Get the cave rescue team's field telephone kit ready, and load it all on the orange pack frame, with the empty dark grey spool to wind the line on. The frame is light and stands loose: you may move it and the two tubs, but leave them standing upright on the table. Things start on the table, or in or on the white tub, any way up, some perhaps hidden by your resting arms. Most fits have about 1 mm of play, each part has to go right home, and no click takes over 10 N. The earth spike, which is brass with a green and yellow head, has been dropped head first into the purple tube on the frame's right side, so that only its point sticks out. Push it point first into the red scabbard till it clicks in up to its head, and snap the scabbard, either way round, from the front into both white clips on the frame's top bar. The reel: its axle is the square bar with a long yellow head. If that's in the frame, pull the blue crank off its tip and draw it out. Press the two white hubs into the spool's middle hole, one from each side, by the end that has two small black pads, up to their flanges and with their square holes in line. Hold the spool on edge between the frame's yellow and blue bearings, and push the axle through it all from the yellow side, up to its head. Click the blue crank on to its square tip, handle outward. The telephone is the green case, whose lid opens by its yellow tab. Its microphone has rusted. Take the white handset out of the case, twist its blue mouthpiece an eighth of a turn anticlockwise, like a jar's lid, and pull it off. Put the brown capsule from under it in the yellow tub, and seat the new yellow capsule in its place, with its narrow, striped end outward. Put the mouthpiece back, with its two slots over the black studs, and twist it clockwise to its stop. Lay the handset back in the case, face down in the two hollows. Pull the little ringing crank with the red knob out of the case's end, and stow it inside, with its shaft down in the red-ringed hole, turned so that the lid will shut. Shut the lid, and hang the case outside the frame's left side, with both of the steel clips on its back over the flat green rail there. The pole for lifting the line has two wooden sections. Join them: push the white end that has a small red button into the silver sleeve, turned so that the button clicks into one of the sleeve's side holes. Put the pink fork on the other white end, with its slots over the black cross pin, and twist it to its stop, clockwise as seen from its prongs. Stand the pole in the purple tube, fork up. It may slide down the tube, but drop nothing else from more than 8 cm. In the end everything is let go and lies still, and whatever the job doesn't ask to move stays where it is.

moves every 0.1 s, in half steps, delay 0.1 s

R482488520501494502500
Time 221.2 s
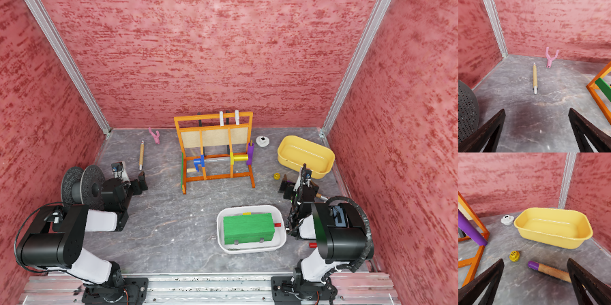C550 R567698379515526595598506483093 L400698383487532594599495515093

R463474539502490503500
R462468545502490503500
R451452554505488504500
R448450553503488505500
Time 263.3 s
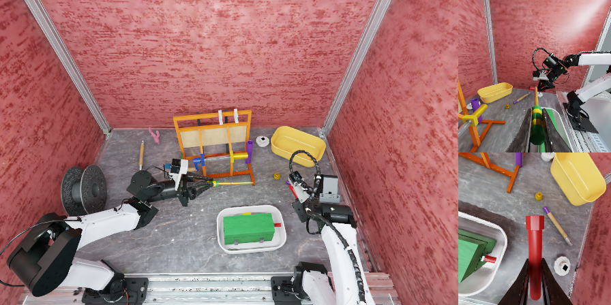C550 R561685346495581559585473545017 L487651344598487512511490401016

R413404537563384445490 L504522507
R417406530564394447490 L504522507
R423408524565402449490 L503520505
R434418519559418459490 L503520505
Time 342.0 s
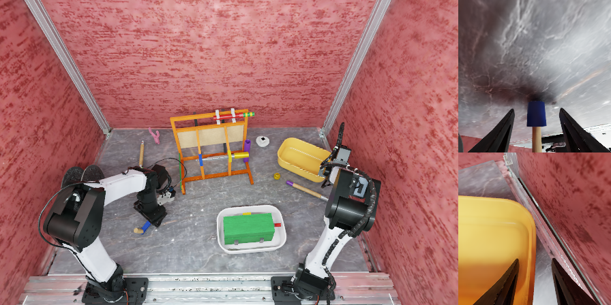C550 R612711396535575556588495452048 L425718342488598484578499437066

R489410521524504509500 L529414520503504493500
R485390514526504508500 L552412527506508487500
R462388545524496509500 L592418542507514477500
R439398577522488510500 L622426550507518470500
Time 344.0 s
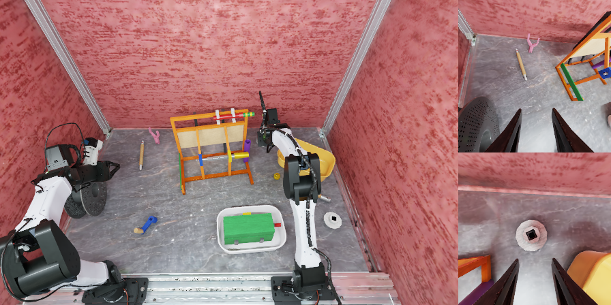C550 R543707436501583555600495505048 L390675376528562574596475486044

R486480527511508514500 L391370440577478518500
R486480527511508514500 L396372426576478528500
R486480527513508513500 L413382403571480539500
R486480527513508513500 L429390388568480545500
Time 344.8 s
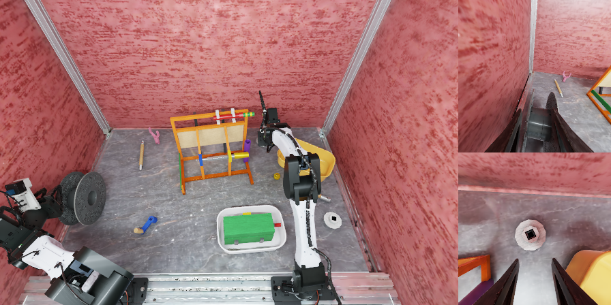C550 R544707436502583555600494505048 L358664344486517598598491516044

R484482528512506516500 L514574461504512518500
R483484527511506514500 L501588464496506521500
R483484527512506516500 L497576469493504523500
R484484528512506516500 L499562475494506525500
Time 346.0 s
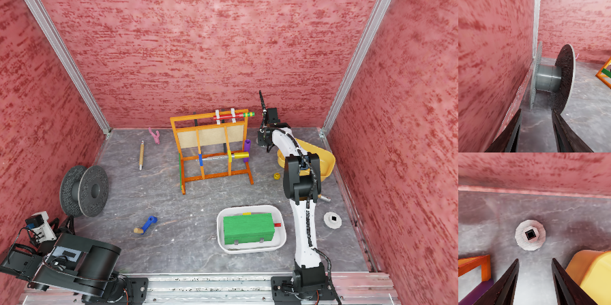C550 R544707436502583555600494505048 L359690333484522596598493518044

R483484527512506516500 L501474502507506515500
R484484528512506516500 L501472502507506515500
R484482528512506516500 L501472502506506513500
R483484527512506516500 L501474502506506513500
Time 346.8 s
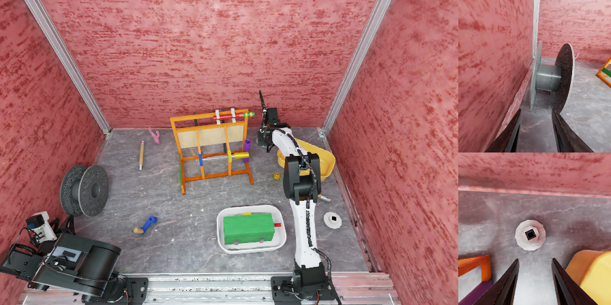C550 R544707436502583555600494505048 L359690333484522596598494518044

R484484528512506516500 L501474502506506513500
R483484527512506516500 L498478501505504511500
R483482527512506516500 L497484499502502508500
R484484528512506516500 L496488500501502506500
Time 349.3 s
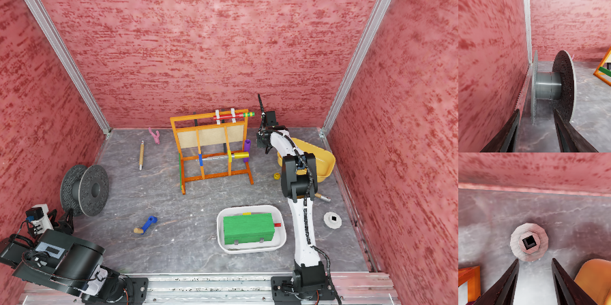C550 R544713440503583556600493504048 L357687339491518598600500509050

R482478532517506516500 L489498505
R483486522510504513500 L489498505
R487494513505502509500 L489498505
R488496507504500507500 L489498505
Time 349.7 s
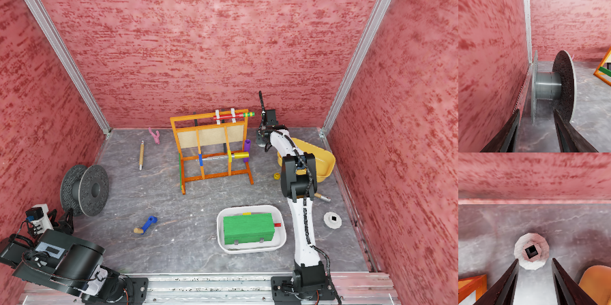C550 R543711443502579561600498501048 L357687339491518598600501509050

R490500504 L489498505
R489500502 L492500502
R490502499 L496502500
R492504498
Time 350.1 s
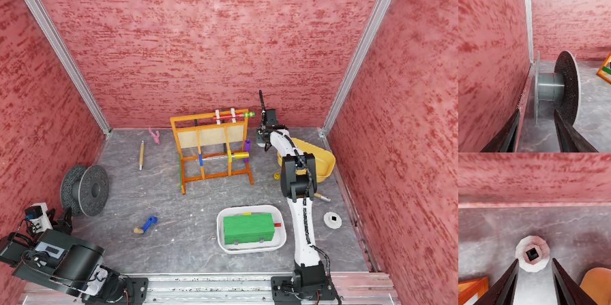C550 R543710444501579562600498500048 L356686340490519598599502510050

R492504498
R492504498
R492504498
R492504498
R492504498
R491504496
R491512501 L498502515
R491520505 L497504530
R494528509 L495504538
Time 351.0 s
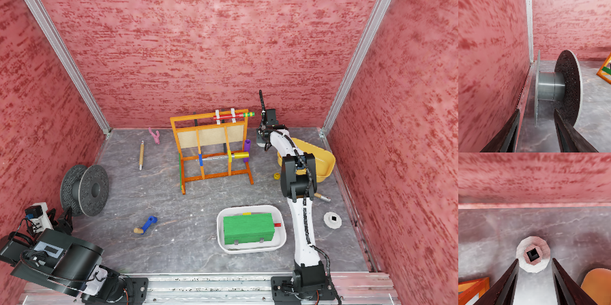C550 R542710445500578562600499500048 L356688341491520598600500510050

R494528509 L490498534503496505500
R493520511 L486494527504494507500
R493504511 L487490517505494509500
R491496512505500504500 L489490513504496510500
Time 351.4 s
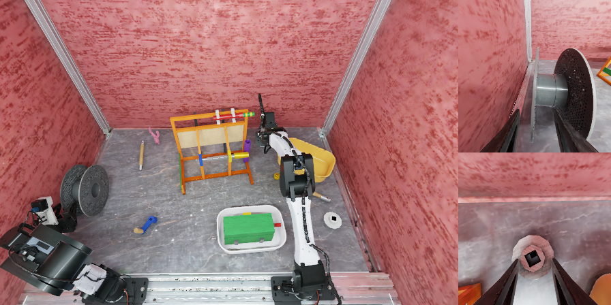C550 R542716445501580560600499500048 L356690346492521597600498509050

R491496512505500504500 L489490513502496508500
R491500512 L493494516502498508500
R493504511 L493494519503498505500
R492506510 L493492519504498507500
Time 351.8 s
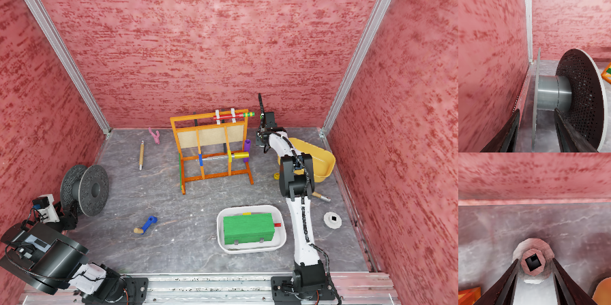C550 R542716446500579561600499500048 L355690348491521597600498510050

R494504509 L491488512504498507500
R493500507 L491486508505498509500
R494500506 L492486502505498509500
R493500504 L494488501504498507500
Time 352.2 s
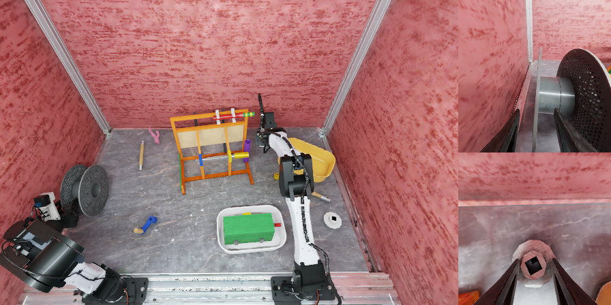C550 R542716447500579562600500500048 L355690350491521597599498510050

R495500503 L497488502502500508500
R495500503 L497490502502500508500
R495500503 L498490501502500508500
R493500504 L498490501503500505500
R492500502 L498490501503500505500
R493500504 L498490501503500505500
R495500503 L498490501501500506500
R495500503 L498490501501500506500
R495500503 L498492501501500506500
R492500502 L500492500
R492500502 L500492500
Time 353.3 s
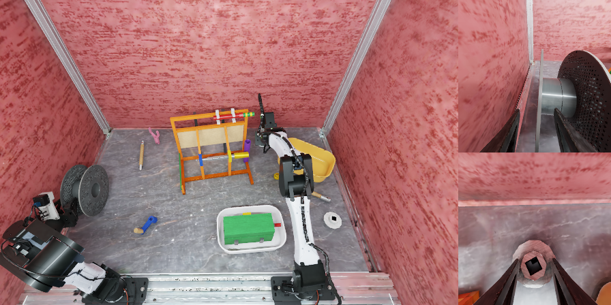C550 R542716447500579562600500500048 L354690350490520597599499510050

R493502504 L500492500
R495500503 L500492500
R495500503 L500492500
R495500503501500502471 L500492500503500505460
R495500503501500502471 L500492500503500505460
R495500503501500502485 L500494500503500505470
R495500503501500502486 L500494500502500503489
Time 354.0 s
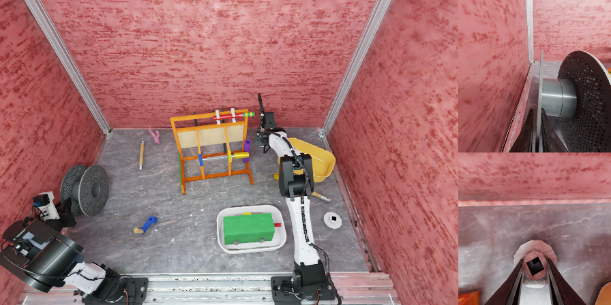C550 R542716447500579562600500500034 L354689350490520598599499510007

R495500503501500502486 L500496500
R497500502501500502486 L503496501
L503496501
L503496501
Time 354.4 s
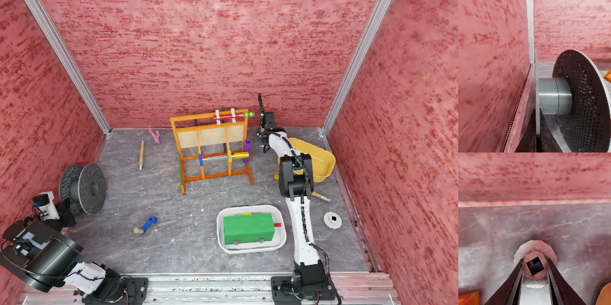C550 R542716447500579562600500500034 L354689350489520597599500511003

L502496499
L502496499
L503496501
R499490498 L505484497
R500478496 L507472496
R499468491 L510462496
R500456488 L509454495
R501446486 L507450496
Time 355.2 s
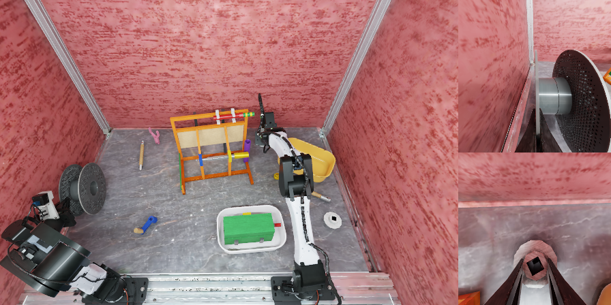C550 R542716447500579562600500500034 L355687350489520597599499511003

R501434483 L505450497
R502422480 L505450497
R501412478 L505452497
R502414485 L505458497
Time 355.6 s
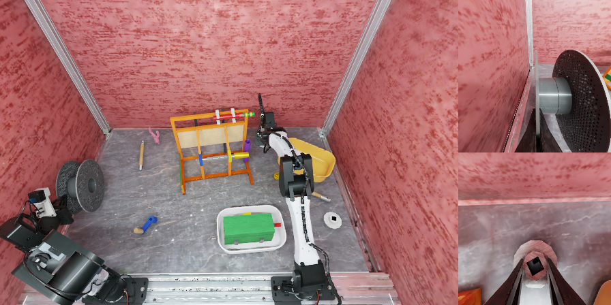C550 R542716446500580560600500500034 L356681349489520597599500511003

R499416491507500500490 L506462499
R500422496507500500490 L506466499
R500426496507500500490 L503466498
R501426497507500500490 L502468499503502505498
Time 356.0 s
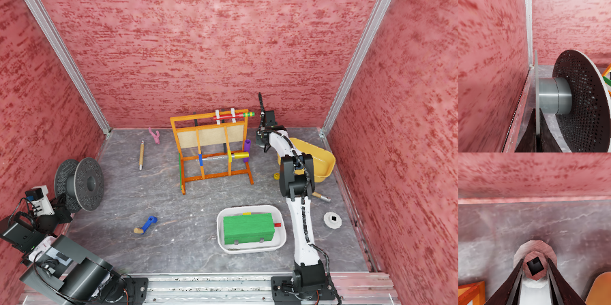C550 R542714444500581559600500500034 L357678349489521597599498511003

R501428497510500501490 L500470500504502507498
R501428497510500501490 L498474501504502507498
R501430497510500501490 L498476501505502509498
R501432497510500501490 L497474502505502509498
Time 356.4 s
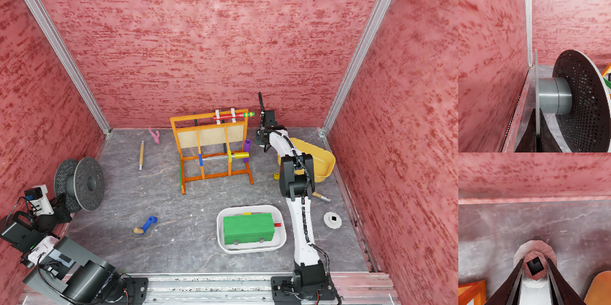C550 R542714444500581559600500500034 L358677349490522597599497511003

R501434497507500500490 L497474502505502509498
R501436497507500500490 L497474502505502509498
R501436497507500500490 L497474502505502509498
R501434497507500500490 L497474502506502510498
R501436497507500500490 L497474502506502510498
R501434497507500500490 L498476501505502509498
R501434497507500500490 L498476501505502509498
R499434498507500500490 L498476501505502509498
R499434498507500500490 L497476502505502509498
R499434498510500501490 L497478502505502509498
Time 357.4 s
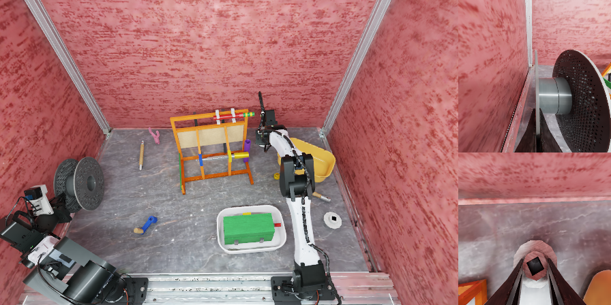C550 R542713444500581559600500500034 L358677349490522597599498511003

R501438497507500500490 L498480501504502507498
R501438497507500500490 L500484500504502507498
R501438497507500500490 L500484500504502507498
R501438497507500500490 L500484500504502507498
R501438497507500500490 L500486500504502507498
R501440497507500500490 L500486500504502507498
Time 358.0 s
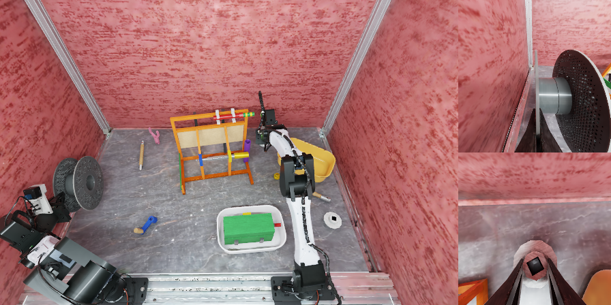C550 R542712444500581559600500500034 L358676349489521597599498511003

R500450500507500500490 L500486500504502507498
R500472500 L500486500504502507498
R502496499 L498486501504502507498
R502506499 L500486500503502505498
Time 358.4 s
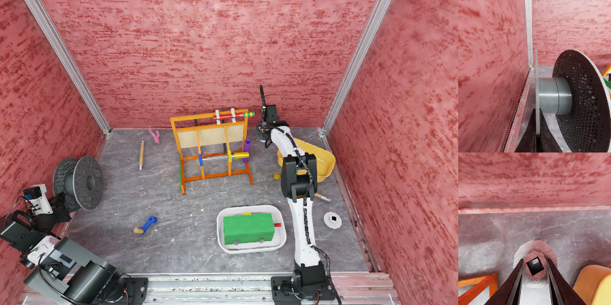C550 R542704445500578562600501500034 L357676349489521597599499511003

R501506497 L500488500503502505498
R501506497 L500490500
R502506499 L500492500
R502506499 L500492500
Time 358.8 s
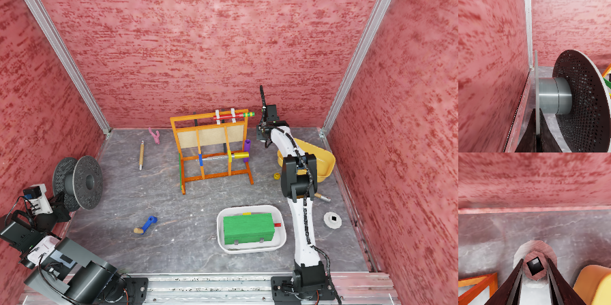C550 R542704445500578562600501500034 L357675349489520597599500511003

R502506499 L500492500
R502506499 L500492500
R502506499 L500492500
R502506499 L500492500
R501506497 L500494500
R499506498 L501496502
R499506498 L501496502
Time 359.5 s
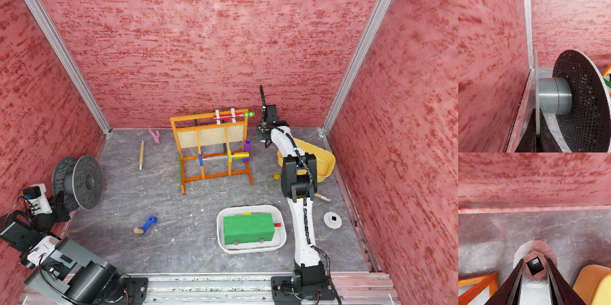C550 R542704444500578562600501500034 L357675349489519597599501511003

R502506499
R502506499
R502506499
R516472507506508501490 L528496527495508510498
R532438513514514503490 L554496554489516523498
R542410484512546516490 L591496576483522537498
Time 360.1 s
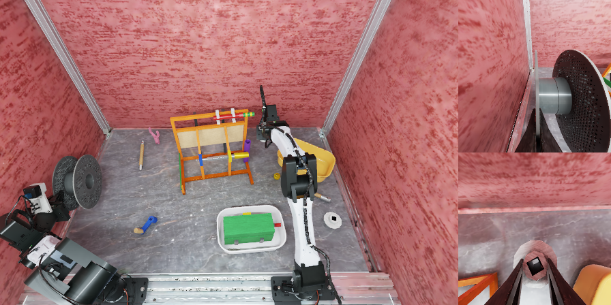C550 R542704445500578562600501499034 L359673351491519598600504508003

R553390453510576527490 L607504580479522546498
R552412405501602532490 L613512567476518552498
R545456367490614534490 L611514554476514557498
R538514340483618529490 L611514535478512563498
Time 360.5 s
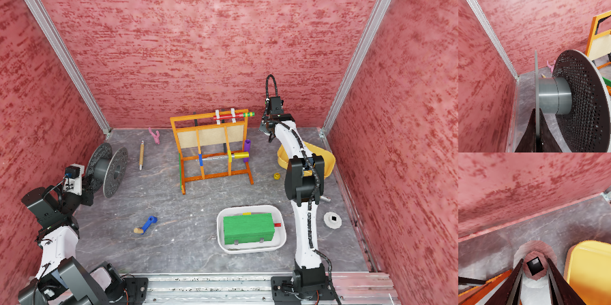C550 R547687438511575565593515467034 L382670364508524597595528485003

R525552330480616524490 L610510522480512566498
R523570324480608513490 L609506501485514570498
R531564324482604502490 L608502488489516575498
R532562326484590489490 L605498473495518580498
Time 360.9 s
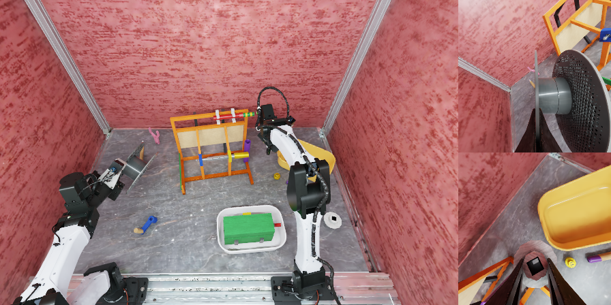C550 R548689414529583547562521425034 L407669368518533592576555465003

R529564330483578480490 L605496464500520584498
R527570333478558471490 L598496457508522589498
R525574342472546466490 L595494451514524592498
R529570372475534466490 L589494446521526595498
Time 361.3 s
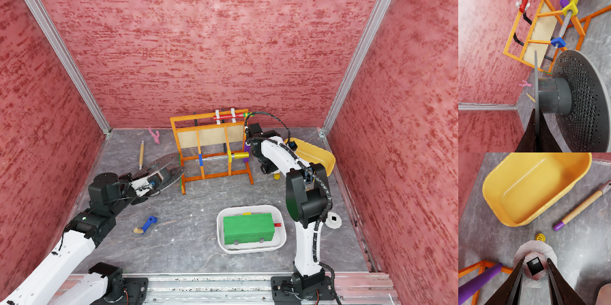C550 R547698390545585528534512407034 L433668361528539588538579452003

R533566397478524469490 L585490443528530595498
R534568430486516473490 L580488439537530595498
R534572451488510477490 L580490439541530594498
R529554471490504480490 L571490433545528589498
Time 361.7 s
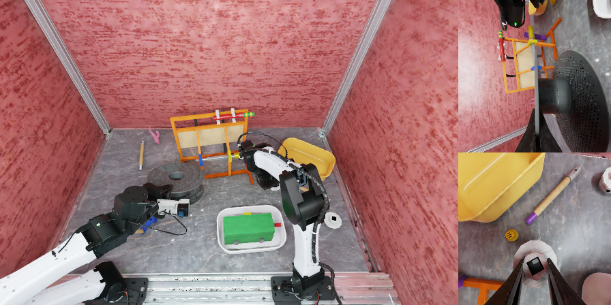C550 R548707378553583516524504403034 L455667348538541583487591461003

R524540478490502480490 L563486431549526585498
R526532477487500480490 L537482442549518568498
R527532472485500479490 L522480456546510556498
R526532470483500480490 L496484486535496537498
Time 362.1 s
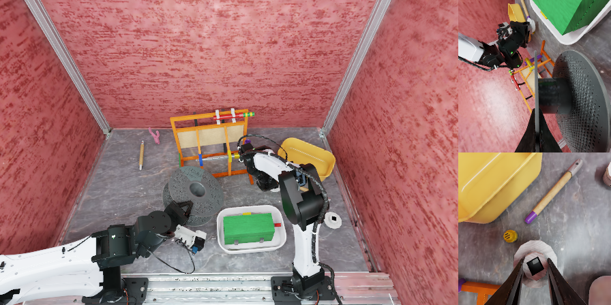C550 R548709378553583518522507403034 L471666333547539579447584490003

R528532469482500478490 L483486506525486525498
R528532469480500479490 L475486517517482513498
R528532469480498479490 L477488516512482509498
R528532469480498479490 L481492514510484505498
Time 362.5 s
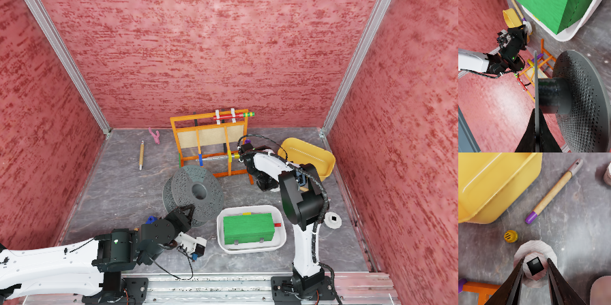C550 R548709378553583518522508403034 L472665331545537581438579499003

R528532469480498479490 L482492513509486506498
R528532469480498479490 L484494512508486505498
R527532467480498479490 L484494512508486505498
R527532467480498479490 L484494512508486505498
